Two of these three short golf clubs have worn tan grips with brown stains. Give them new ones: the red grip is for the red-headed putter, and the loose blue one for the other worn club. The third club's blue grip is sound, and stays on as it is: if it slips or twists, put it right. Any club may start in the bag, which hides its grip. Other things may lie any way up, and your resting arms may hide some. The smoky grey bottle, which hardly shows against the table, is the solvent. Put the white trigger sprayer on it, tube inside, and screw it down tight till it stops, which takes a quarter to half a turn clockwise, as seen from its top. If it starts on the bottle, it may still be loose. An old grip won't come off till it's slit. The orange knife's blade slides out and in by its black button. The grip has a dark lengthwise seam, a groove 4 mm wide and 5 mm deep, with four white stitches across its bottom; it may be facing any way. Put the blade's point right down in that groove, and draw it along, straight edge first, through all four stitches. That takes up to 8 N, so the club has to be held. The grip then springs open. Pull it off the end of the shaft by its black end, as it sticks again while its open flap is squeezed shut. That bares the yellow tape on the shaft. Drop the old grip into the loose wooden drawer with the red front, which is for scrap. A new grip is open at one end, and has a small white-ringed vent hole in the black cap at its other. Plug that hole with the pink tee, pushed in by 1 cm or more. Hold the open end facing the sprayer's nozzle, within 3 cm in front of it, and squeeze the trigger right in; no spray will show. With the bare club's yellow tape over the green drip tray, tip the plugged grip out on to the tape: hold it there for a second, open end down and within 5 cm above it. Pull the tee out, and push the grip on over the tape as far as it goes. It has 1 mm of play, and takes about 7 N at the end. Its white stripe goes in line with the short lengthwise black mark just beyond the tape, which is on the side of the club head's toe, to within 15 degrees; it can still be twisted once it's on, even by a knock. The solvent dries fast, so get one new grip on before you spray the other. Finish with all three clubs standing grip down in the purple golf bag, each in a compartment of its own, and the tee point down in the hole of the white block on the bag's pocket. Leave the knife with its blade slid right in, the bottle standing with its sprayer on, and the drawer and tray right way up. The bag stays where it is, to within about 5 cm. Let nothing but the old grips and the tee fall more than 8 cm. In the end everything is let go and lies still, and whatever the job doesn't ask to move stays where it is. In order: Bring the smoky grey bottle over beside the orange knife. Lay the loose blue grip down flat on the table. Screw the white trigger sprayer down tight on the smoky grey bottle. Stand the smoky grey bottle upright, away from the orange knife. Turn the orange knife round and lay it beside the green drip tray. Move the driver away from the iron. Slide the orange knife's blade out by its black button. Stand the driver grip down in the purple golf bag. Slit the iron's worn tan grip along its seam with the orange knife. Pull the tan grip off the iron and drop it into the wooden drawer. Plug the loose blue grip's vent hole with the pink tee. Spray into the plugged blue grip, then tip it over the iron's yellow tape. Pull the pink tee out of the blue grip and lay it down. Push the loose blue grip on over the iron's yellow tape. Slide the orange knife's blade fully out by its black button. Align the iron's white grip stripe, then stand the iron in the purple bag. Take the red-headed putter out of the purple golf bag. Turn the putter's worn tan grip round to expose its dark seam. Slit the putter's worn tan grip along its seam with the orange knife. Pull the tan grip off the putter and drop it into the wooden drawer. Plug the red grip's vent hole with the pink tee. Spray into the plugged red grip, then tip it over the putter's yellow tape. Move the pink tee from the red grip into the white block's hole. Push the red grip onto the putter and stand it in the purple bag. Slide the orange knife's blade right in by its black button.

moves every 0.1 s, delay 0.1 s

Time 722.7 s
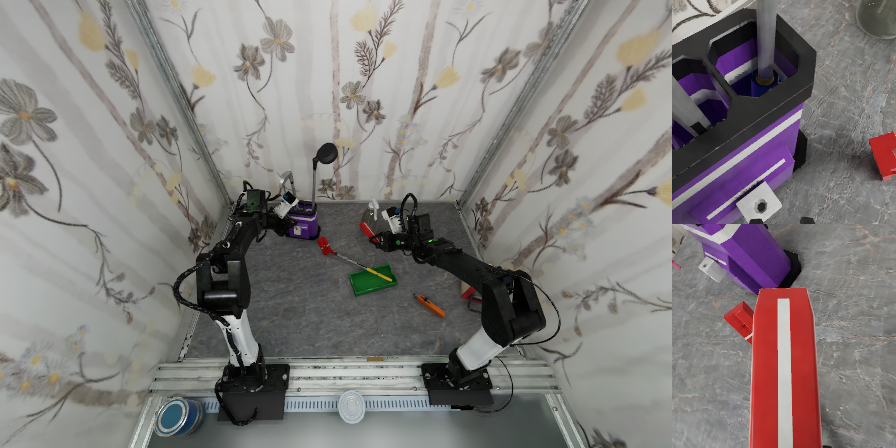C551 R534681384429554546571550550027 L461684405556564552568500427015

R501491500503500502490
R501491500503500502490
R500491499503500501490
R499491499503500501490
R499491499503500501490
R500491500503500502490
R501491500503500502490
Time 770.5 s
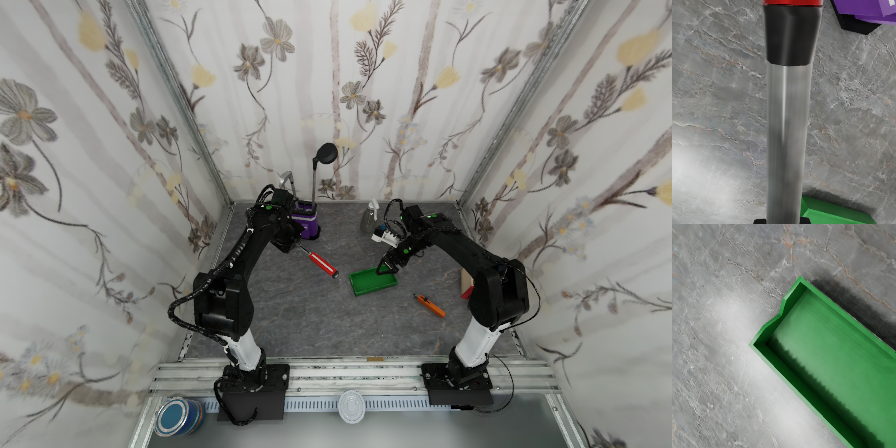C551 R541688359444582491549542577096 L465678375522592532563462568012

R502503498 L471468527527510509490
R502503499 L474468530527510507490
R502503499 L478466535527511505490
R502502499 L483463538528512503490
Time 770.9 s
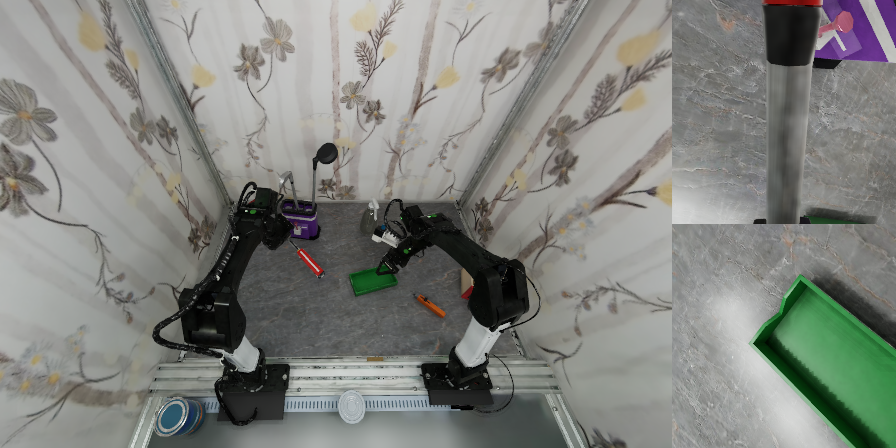C551 R541688359444582491549542577096 L457672379522586546569453555012

R502502499 L487461540528513502490
R502502499 L489457541530513501490
R502502499 L489454541531513501490
R502502499 L488451541532513502490
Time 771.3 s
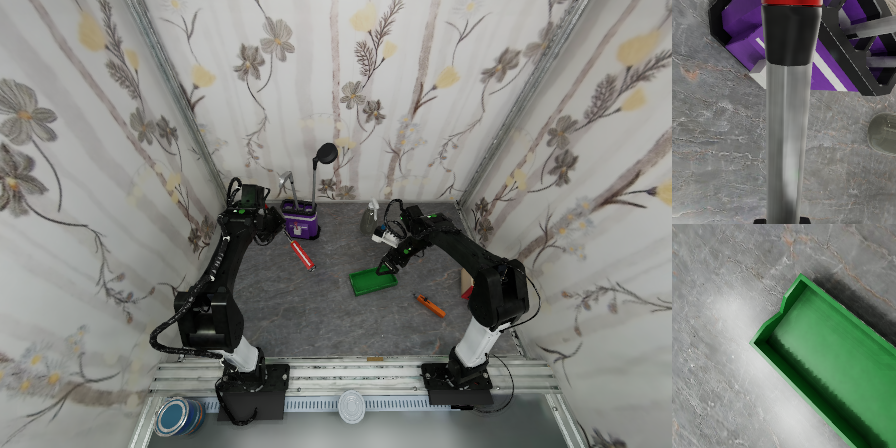C551 R541688359444582491549542577096 L454667387530577557572443539012

R502502499 L488449539532513503490
R502502499 L487448538532513504490
R502502499 L487446537533513505490
R501502500 L485446536533512506490
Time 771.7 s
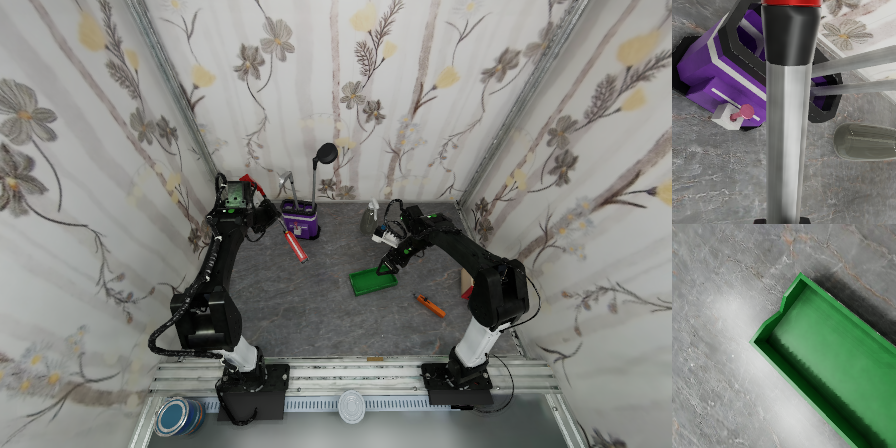C551 R541689359444582491549542576096 L451658393538564567574436519012

R510503498497507497500 L484449534533512507490
R518504495494514494500 L484450532533512508490
R525504494492520492500 L483449528533511509490
R527501495492523491500 L483447526534511510490
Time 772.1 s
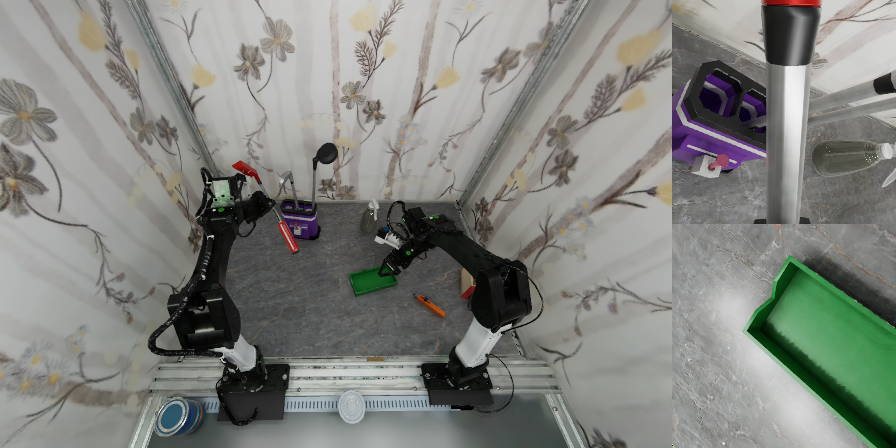C551 R546690357447584492558543569096 L447650399544550574576435499012

R526502494492524491500 L483446523534510511490
R527504493492525491500 L482446521534510512490
R527505492491525491500 L482447518534510513490
R527504493492526491500 L481448516534510514490
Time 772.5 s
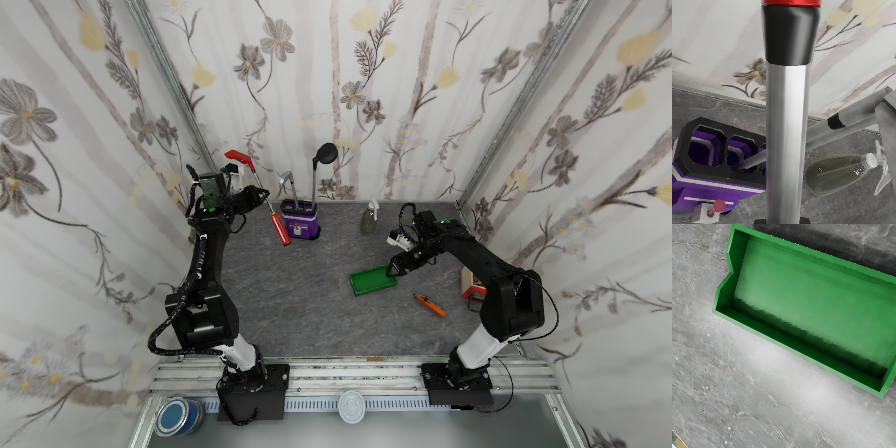C551 R554691355453588496576542549096 L442641402549537579578440479012

R526504493493526491500 L483450515534509515490
R526505491493526491500 L484451514533509515490
R526505492493526492500 L489452516533509515490
R527506492493527492500 L491452518533509516490
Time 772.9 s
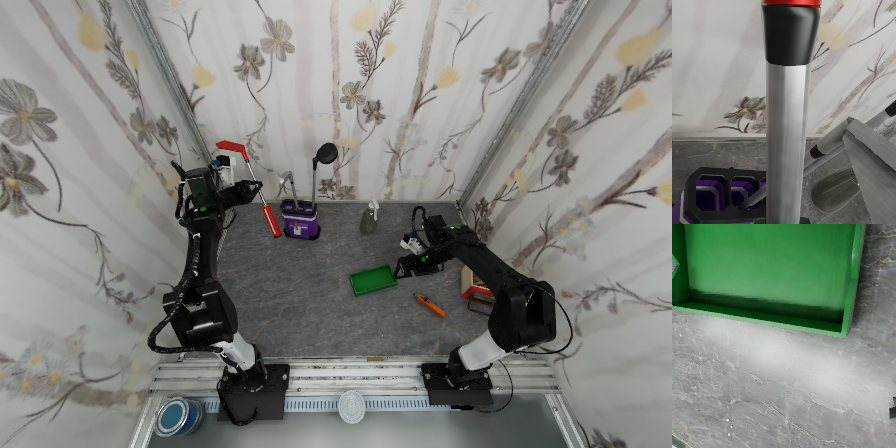C551 R563692352461592500589538525096 L438634404555524580579452461012

R527506491494527492500 L498455522533510515490
R526506490494527492500 L503457526532510515490
R525505491495526492500 L511462532531511513490
R524506492495526492500 L519466536530511512490
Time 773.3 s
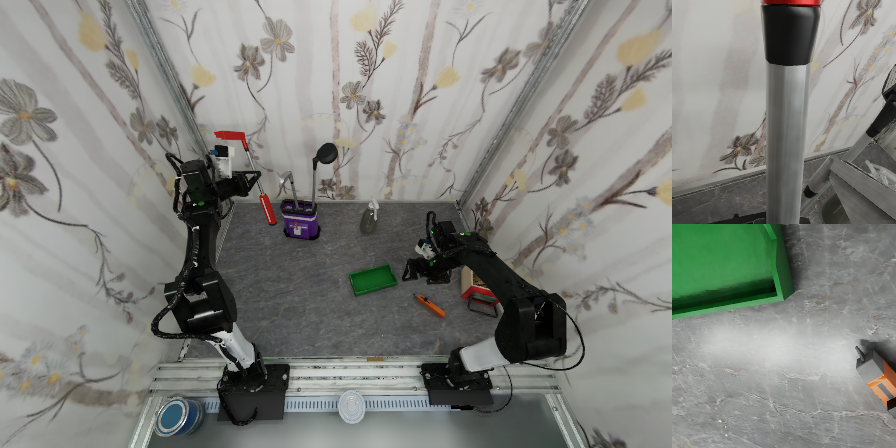C551 R571694348468595503595532498096 L439627411562513578577467445012

R518505494496519494500 L518471528526509510490
R517505494497519494500 L524474526525509509490
R518505493497520494500 L525474527526509509490
R516505494498518494500 L521474525525507508490
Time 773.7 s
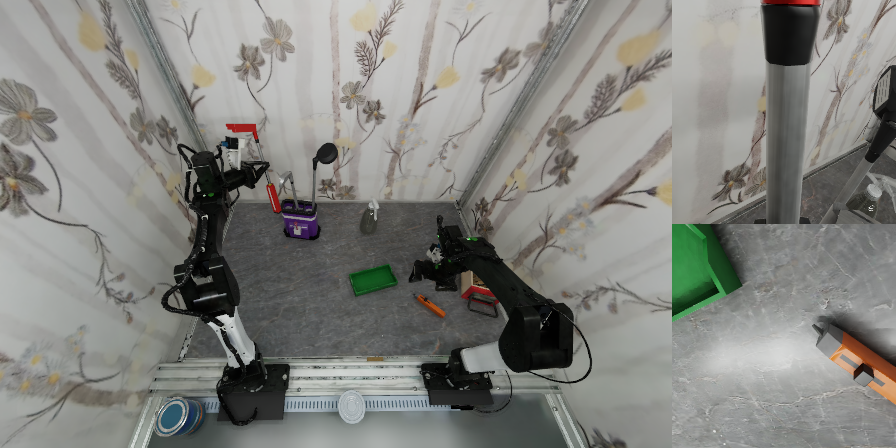C551 R577695344474597505594526477096 L446625420570506571570477432012

R518505493498520494500 L522481523524506507490
R519505492498521494500 L520487519522505506490
R516505494498517495500 L513485516520503505490
R516504495499517494500 L507488511518500505490
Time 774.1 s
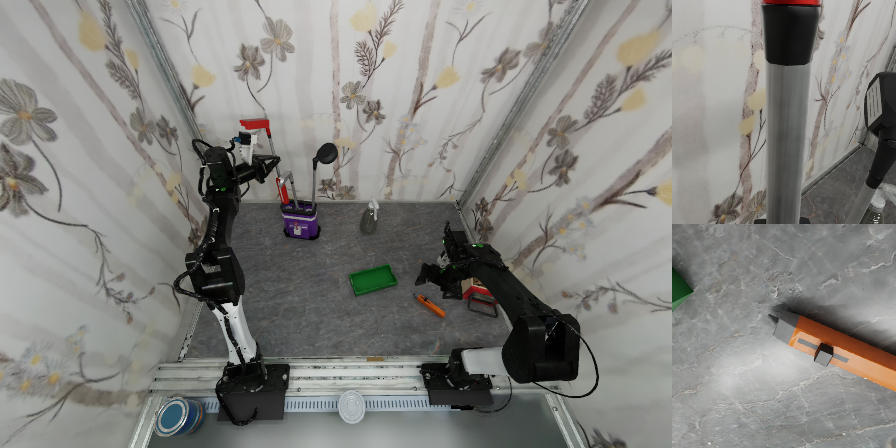C551 R582697341480598506589521459096 L454626426577502564564486424012

R515505495499517494500 L501490507516498504490
R516505493499517494500 L499491505516497504490
R512503497500513496500 L498494505514497503490
R511503499500511496500 L498493505512497503490
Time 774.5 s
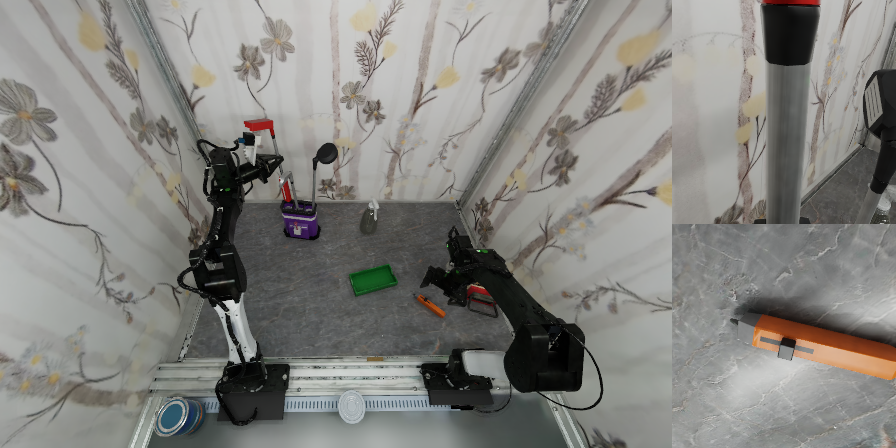C551 R585698338484599507583517446096 L455627427577500563563489423012

R510503499500510496500 L498489504512497503490
R510504498500510496500 L498488504512497503490
R510503498500510496500 L498488504512497503490
R510503498500510496500 L498488504512497503490
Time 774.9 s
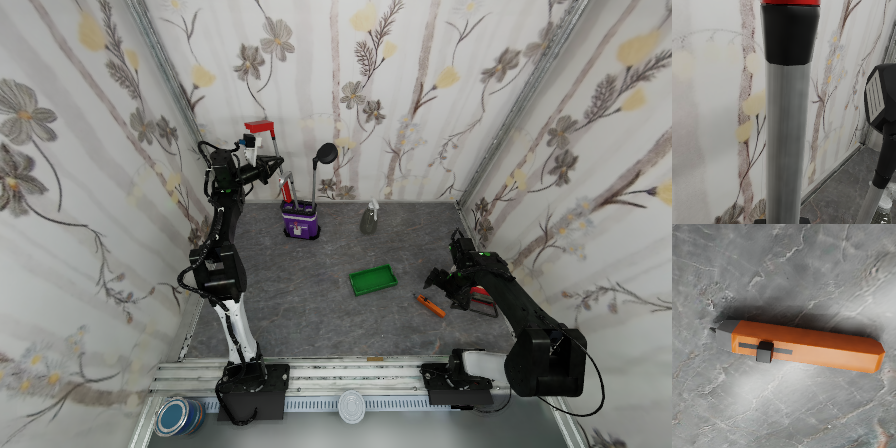C551 R588699336487599507578514439096 L455627427577500563563490423012

R509503499500510496500 L498489504511497503490
R507503500501507497500 L498489505511497503490
R505502501501504497500 L498489505511497503490
R505501503501502498500 L498489505511497503490
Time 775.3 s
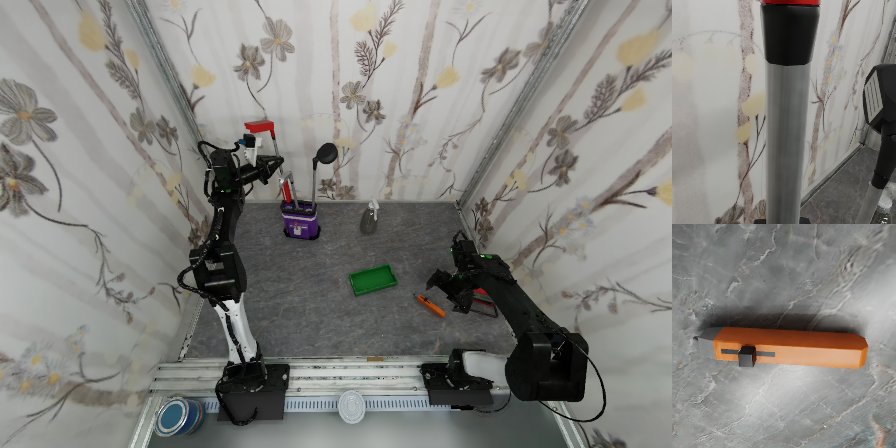C551 R589699335489599507573513433096 L455627426578500563563490423012

R504501504 L498489505511497503490
R504501504 L498489505511497502490
R503501504 L497489505511497502490
R503501504 L497489505511496502490
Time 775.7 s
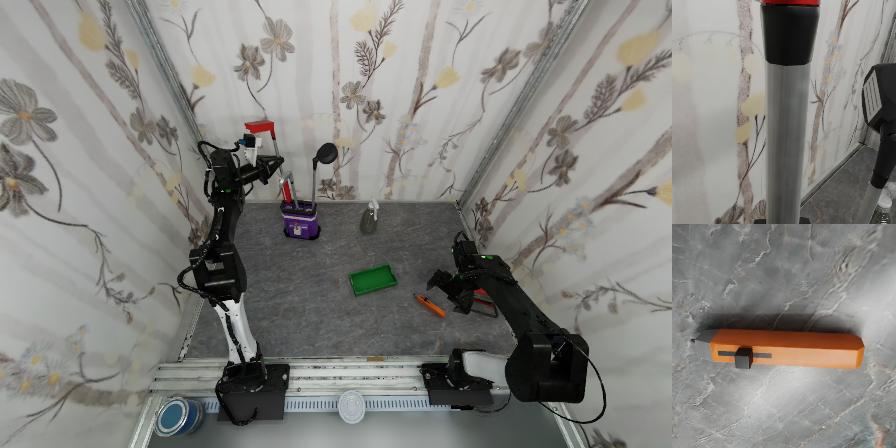C551 R589699335489599507573513433096 L455627426578499563562491422012

R502501504 L498490505510496502490
R502501504 L497491505510496502490
R502501504 L497491505509496502490
R502501503 L497490505509496502490
R502501503 L497490505510496502490
R502501503 L497490505510496502490
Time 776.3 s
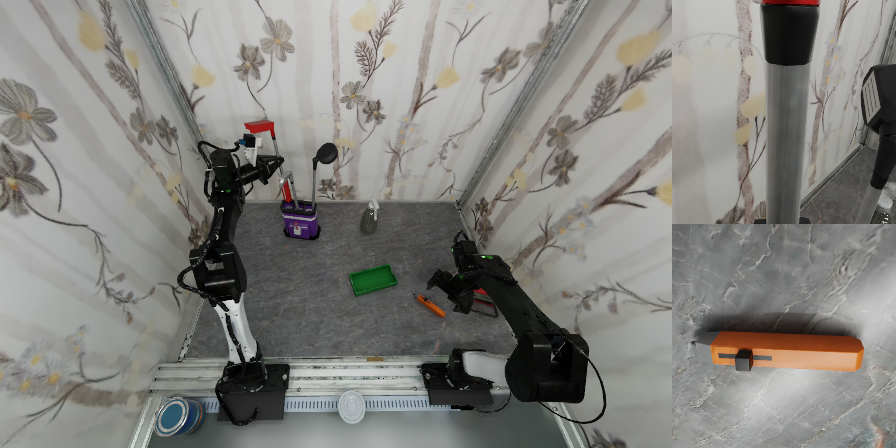C551 R590699335490599507573513433096 L455627426578499563562491422012

R501501502 L497490505510496502490
R501501502 L497490505510496502490
R501501502 L497490505510496502490
R501501502 L498491505509497502490
R501501502 L498493504507497502490
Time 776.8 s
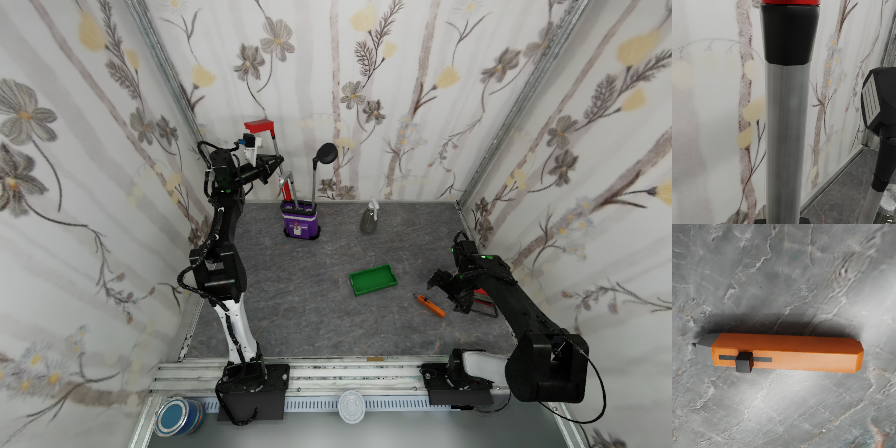C551 R590699335490599508573513433096 L455625427577497563563495423012

R501501502 L499495504505498501490
R501501502 L499496504504498501490
L499496503504498501490
L499497503504499501490
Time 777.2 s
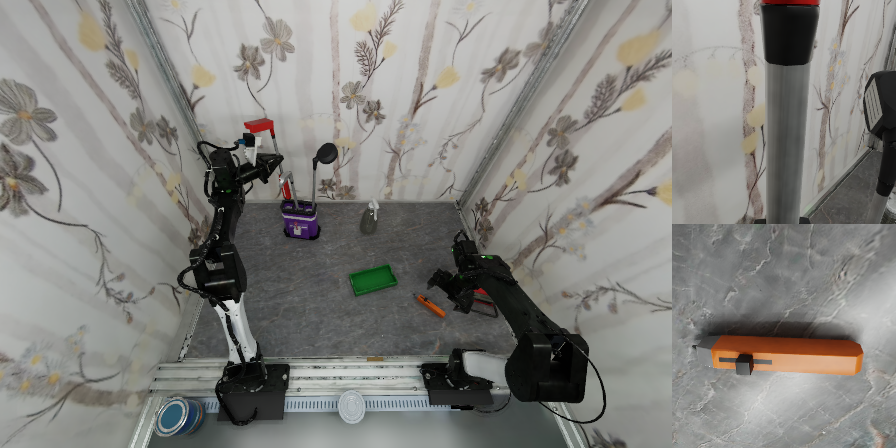C551 R590699336490599508573512433096 L455625427577497564564497423012

L499497503503499501490
L499497503503499500490
L499497503503499500490
L499497503503499500490
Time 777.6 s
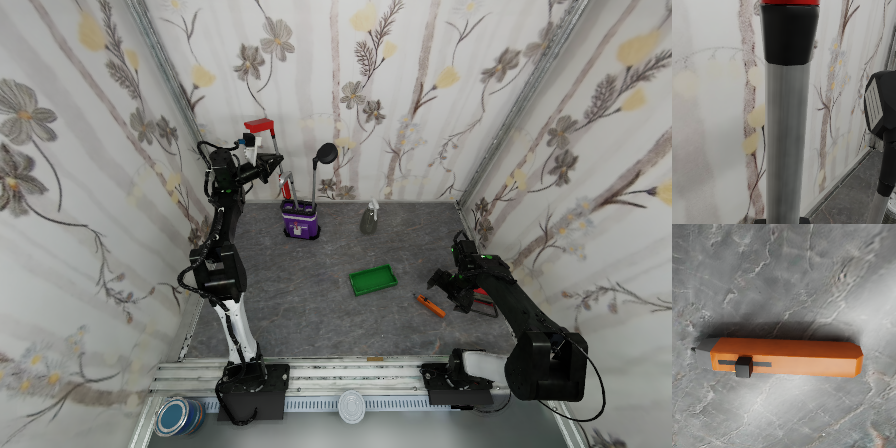C551 R590700336491599508573512433096 L455625427577497564564497423012

L499497503503499500490
L499498503
L499499503
L499499503
